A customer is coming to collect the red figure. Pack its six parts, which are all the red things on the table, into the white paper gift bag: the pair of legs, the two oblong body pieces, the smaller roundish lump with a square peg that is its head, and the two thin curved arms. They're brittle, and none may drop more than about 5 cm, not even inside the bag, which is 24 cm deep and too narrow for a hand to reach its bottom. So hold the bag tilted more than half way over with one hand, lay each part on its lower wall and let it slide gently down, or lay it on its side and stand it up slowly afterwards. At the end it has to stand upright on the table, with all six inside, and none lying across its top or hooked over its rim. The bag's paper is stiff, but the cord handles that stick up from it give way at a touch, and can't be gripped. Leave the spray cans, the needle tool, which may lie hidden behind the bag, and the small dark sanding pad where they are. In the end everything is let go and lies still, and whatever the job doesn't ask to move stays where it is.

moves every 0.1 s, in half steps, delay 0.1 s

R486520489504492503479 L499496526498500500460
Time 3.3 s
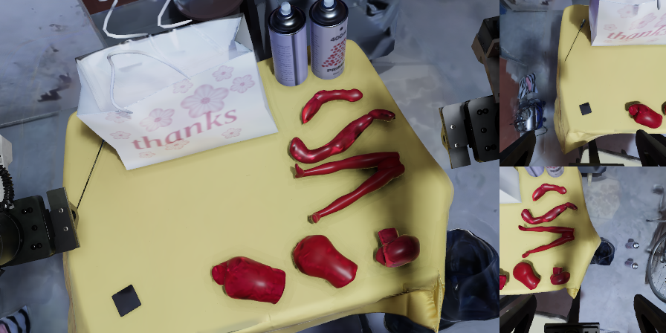C564 R553645328493590543599499516094 L416641304490587548598500520094

R471538480507484503479 L496494552498500500460
R455552469511476504489 L493492578498500498470
R443542471521472508500 L493488586500500500490
R437536476524470511500 L492484586500498500495
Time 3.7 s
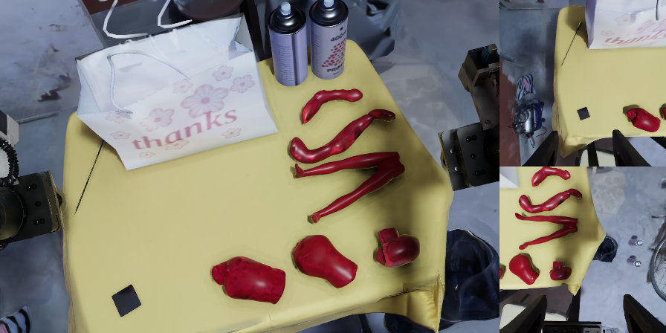C564 R550655323491591540598500521074 L416643312493589546598499518049

R439538480524470511500 L493484586
R436540484524470511500 L492492584
R438540484524470511500 L495502577496496499500
R438538482524472511500 L493508576496496499500
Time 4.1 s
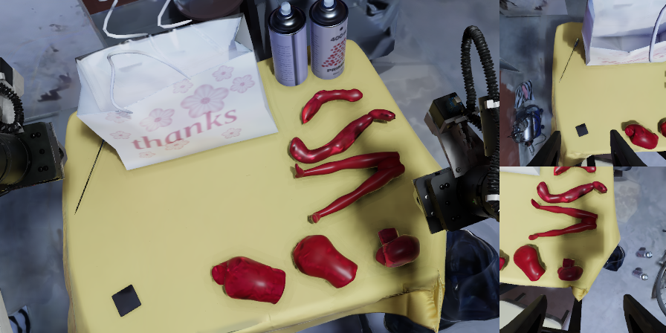C564 R542665316483588544594501534074 L415642328493588546599499517046

R438538484524474513500 L493512576494496499500
R436538484522474512500 L494518572494496499500
R436540482520476512500 L496524573492498498500
R436538482520480514500 L497532569492498498500
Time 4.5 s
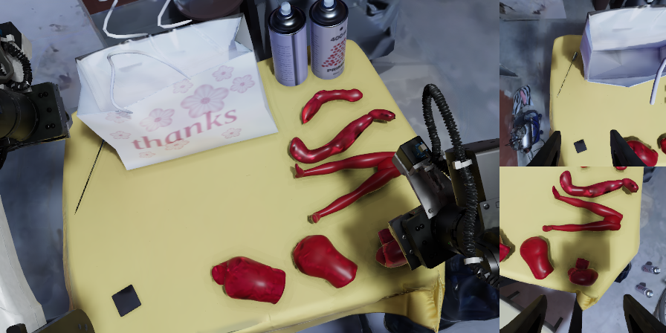C564 R534676311474585546588500548074 L413644343494589546599498517046

R440538482520484514500 L497536567490498498500
R446538485520488514500 L499546559494498499500
R464518497516494511500 L502536531494496499500
R480498510515502509500 L504526501490496498500
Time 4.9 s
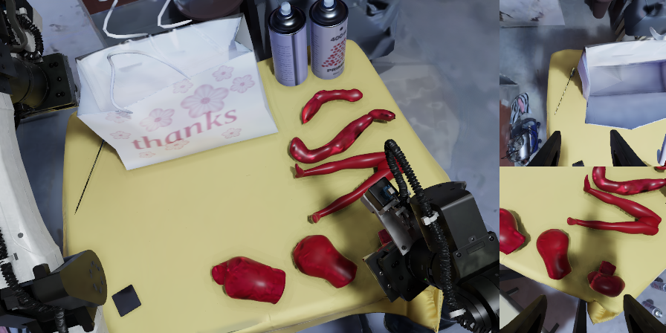C564 R525686304465582545580502560074 L412649356495588547599498516046

R490480520513506509500 L502508492494496499500
R495480517511506506500 L502504492
R496484511507504505500 L501504494
R498486510507504505500 L499502496
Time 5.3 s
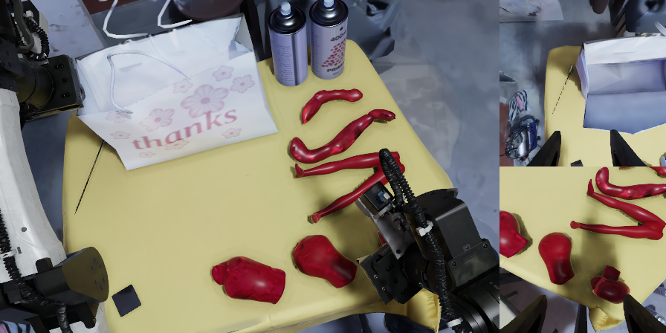C564 R523686305463580548580501560074 L413651356495589545599497516046

R497488507505502505500 L498504498
R497490506 L500506498
R500496502 L500510498
L502506500
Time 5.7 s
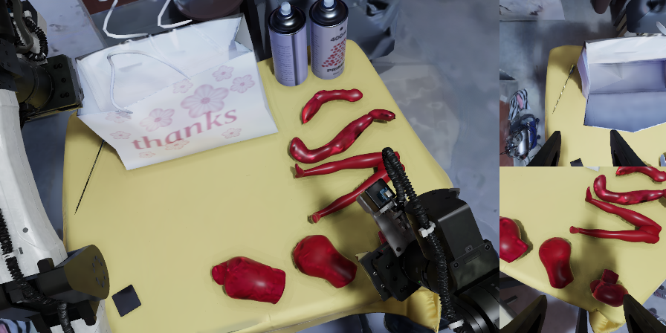C564 R523685306462578550581501559074 L413650356494589544598497518046

hold
hold
hold
hold
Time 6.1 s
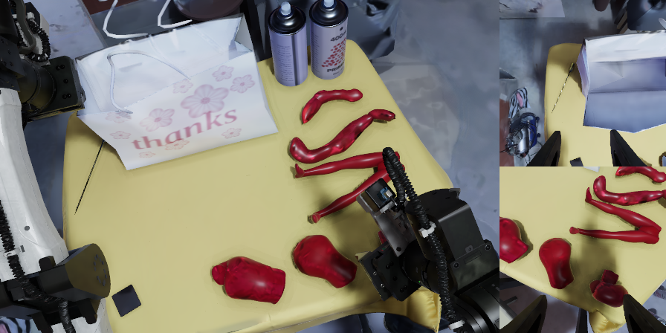C564 R523685306462578550581501559074 L413651356494590544598497518046

R482522488502496500500 L500506510504500501500
R466542475506490501500 L500512520506500501500
R463552472504490501500 L499514524508500502500
R464556475506494501500 L498488530519500506500
R460550484509496504500 L497458536529500508500
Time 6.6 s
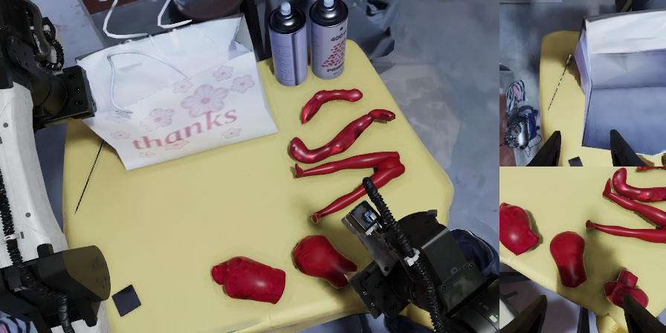C564 R518691301458577548576501565074 L413661357496593536598497518046

R462546485509496504500 L499448528529500508500
R472550507507504503500 L495474536526500505500
R478550528507508505500 L495498538522500504500
R483544533507508505500 L493504535518500503500
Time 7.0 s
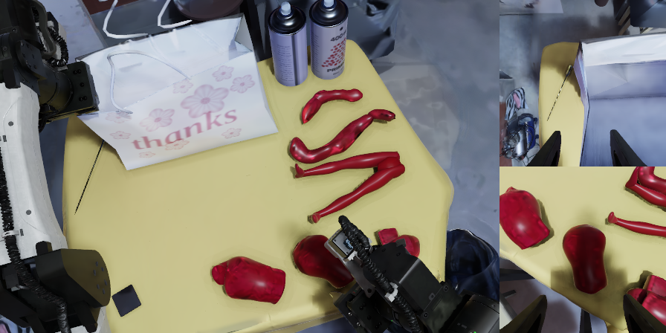C564 R512700298455576547573500569074 L413663361495591541598497518046

R484544530506506503500 L493498535520500504500
R483528527507504505500 L495488536520500504500
R485522526507504505500 L496494530516500503500
R490520522507504503500 L497492526516500503500
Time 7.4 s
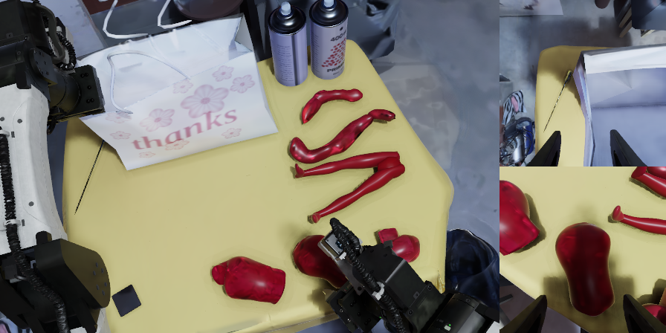C564 R510708300455576548573500568074 L412669365495590543598497518046

R495516517506504503500 L498498522512500502500
R497516516 L497500518510500502500
R497514514 L497494518512500502500
R500518512 L497500518510500502500
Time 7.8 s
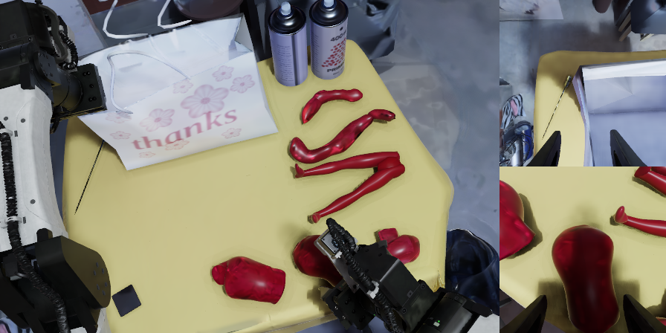C564 R508711302455575549573500568074 L412670368494589545598497518046

R500520510 L497504516508500502500
R502516509 L497498514508500502500
R503514507 L500500512506500501500
R503512507 L500504512
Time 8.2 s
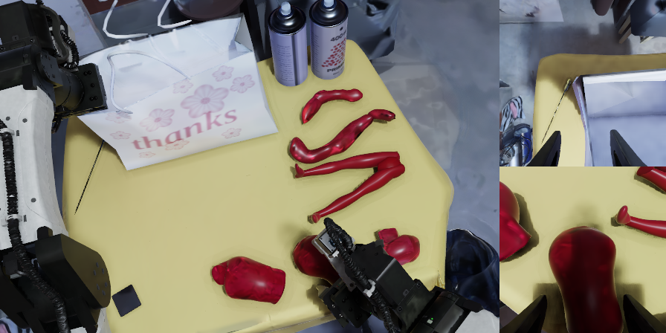C564 R508712303454574549574500568074 L412671369494588546598497518046

R505514505 L498504512
R507514503 L498504512
R508512502 L498504510
R510512502 L498504510
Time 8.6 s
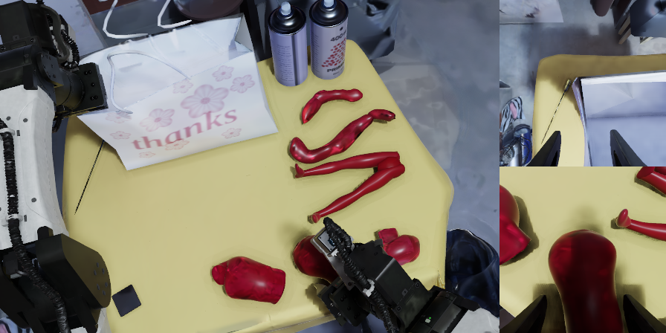C564 R507713304454574550574500568074 L412671369494588547598497518046

R510512500 L498504510
R510514500499502496500 L498504510
R509512498 L498504508
R506506499 L499502506
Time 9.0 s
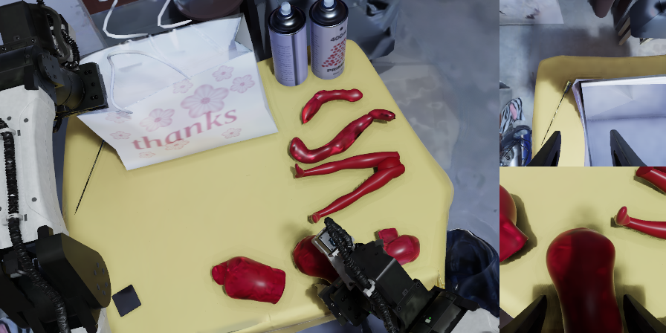C564 R508714304455574550574500567074 L412671370494588547598497518046

hold
hold
hold
hold
